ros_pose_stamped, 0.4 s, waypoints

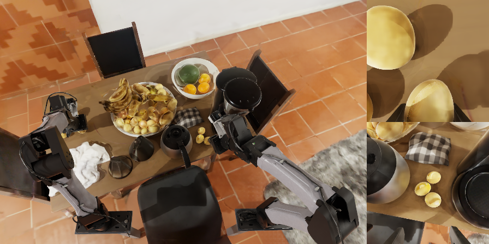R 285 -131 151, 55 33 -77, 51 -86 -1, 53. L 415 477 38, 41 9 -91, 24 -97 1, 48. Camera -103 4 934, 51 -1 -86, -2 -100 0
right_pose: {position: {x: 0.2854, y: -0.1310, z: 0.1514}, orientation: {x: -0.908, y: -0.245, z: -0.326, w: 0.092}}
right_gripper: {position: 0.0531}
left_pose: {position: {x: 0.4147, y: 0.4765, z: 0.0377}, orientation: {x: -0.970, y: -0.118, z: -0.212, w: 0.021}}
left_gripper: {position: 0.0480}

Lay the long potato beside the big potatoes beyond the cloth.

right_pose: {position: {x: 0.2854, y: -0.1310, z: 0.1514}, orientation: {x: -0.908, y: -0.246, z: -0.326, w: 0.093}}
right_gripper: {position: 0.0532}
left_pose: {position: {x: 0.4148, y: 0.4797, z: 0.0310}, orientation: {x: -0.969, y: -0.121, z: -0.214, w: 0.026}}
left_gripper: {position: 0.0044}
